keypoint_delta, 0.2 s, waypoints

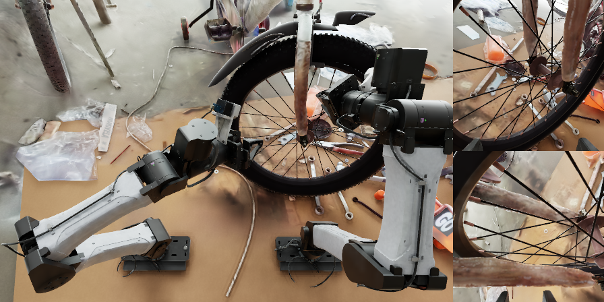R 232 437 418, -25 62 74, 55 72 -42, 26. L 65 530 372, 73 33 60, 68 -38 -63, 72. Camera 843, 2 84 54, 100 -2 0

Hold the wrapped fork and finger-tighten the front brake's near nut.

R497484501504477513488478517 L522500502503463498521463502
